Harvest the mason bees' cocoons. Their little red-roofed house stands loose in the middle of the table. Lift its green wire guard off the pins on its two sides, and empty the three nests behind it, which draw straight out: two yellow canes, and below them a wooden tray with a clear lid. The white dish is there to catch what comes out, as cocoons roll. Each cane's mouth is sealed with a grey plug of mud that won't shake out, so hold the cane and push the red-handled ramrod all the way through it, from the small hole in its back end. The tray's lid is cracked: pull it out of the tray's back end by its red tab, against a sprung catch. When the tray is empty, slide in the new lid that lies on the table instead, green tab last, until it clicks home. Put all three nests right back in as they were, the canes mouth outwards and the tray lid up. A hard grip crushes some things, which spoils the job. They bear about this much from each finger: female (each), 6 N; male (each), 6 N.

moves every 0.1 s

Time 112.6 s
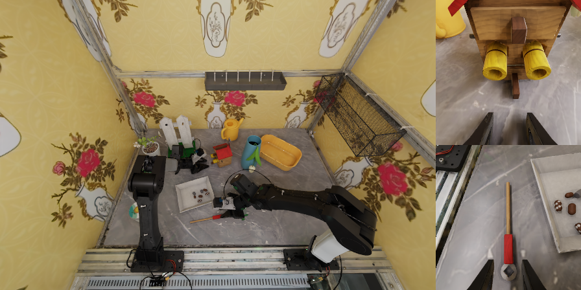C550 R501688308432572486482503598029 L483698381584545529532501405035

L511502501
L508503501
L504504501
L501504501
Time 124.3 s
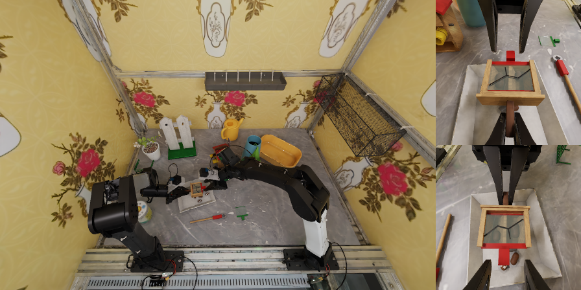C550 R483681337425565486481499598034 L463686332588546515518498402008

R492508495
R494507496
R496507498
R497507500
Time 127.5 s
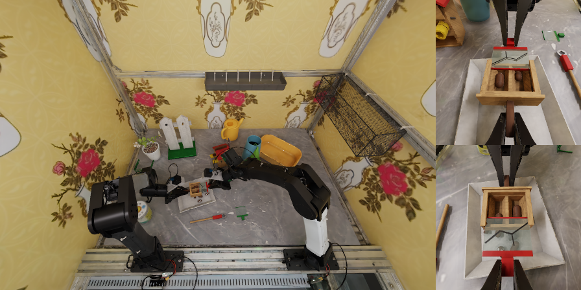C550 R488685338426566485482501598011 L461687333586549516519499402008

R521493498 L506495497500501496494
R518493497 L506495497500501496494
R518493496 L506495497500501496494
R519493495 L505496497500501496494
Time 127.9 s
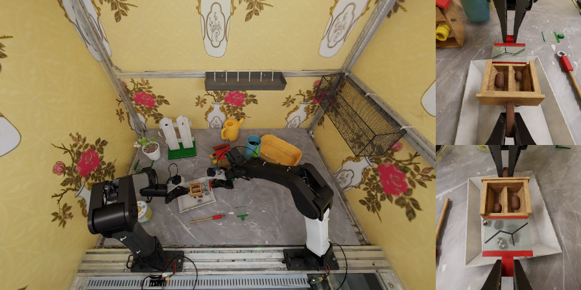C550 R491686339426566486482502598011 L461687333586548516519499402008

R519492496 L505496497499501497494
R517489496 L503499497
R513487496 L502500497
R510486494 L500501498
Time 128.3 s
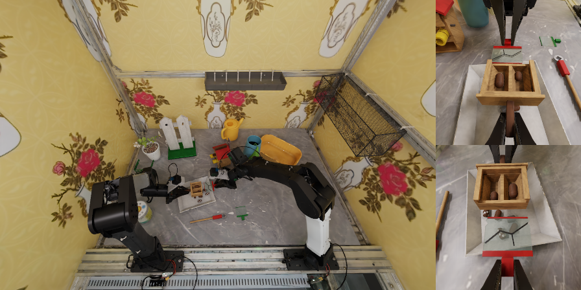C550 R494687340427567486483502599011 L462686332588546515518498402008

R508487494
R507487493
R507487493
R507487494
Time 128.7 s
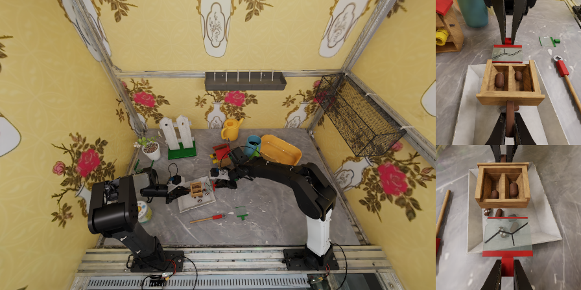C550 R495686339427567486483502598011 L462686332588546515518498402008

R505488495
R502492496
R501499497
R501503497
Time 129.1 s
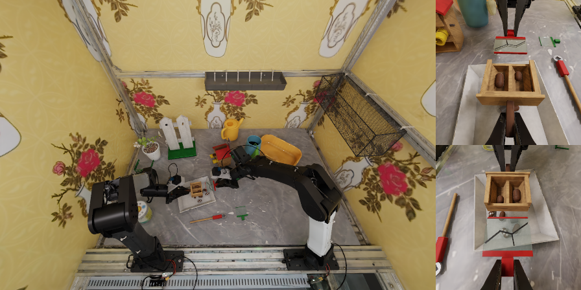C550 R496683339426566485481501598011 L462686332588546515518498402008

R500503499
hold
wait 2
R508500500499504500490 L488498500499500508494
R516500499498508500490 L477495500498500516494
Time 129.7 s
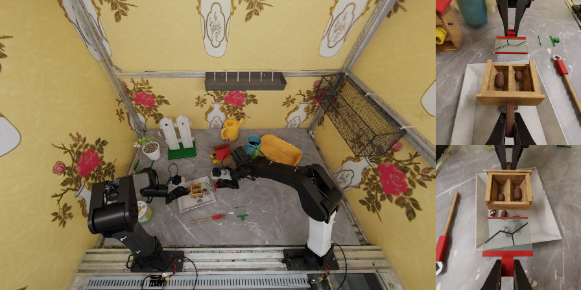C550 R497684337426566485482503598011 L462686332587548514517497402008

R526498497497512500490 L468491501497501523494
R529492500498516501490 L463488502498501527494
R532489501499518502490 L465488499497502527494
R536490502499520502490 L467491495495502526494
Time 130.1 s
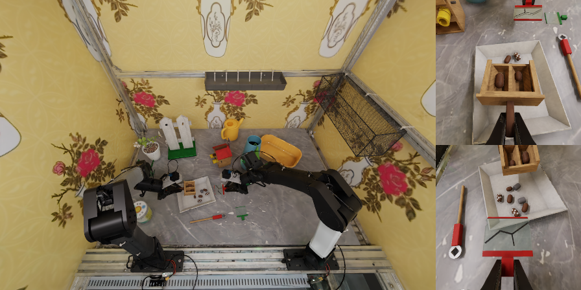C550 R508684333425565491495508600011 L453683334574566512517499401008

R531492504499518501490 L472494495495501521494
R532492505499519500490 L472494495496501521494
R534492505500519499490 L471492497496501521494
R537493503499519498490 L471490499498501521494
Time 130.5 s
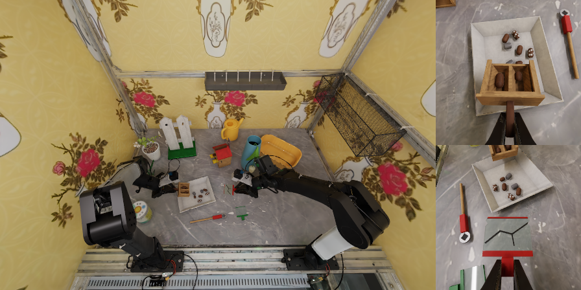C550 R518682332424565500509512599011 L447683332563578507515497401008

R539492504499519497490 L478489501499503519494
R540491505499518497490 L487491501499505517494
R542494503498518496490 L493491502500507516494
R544494502497517495490 L497492503500508515494
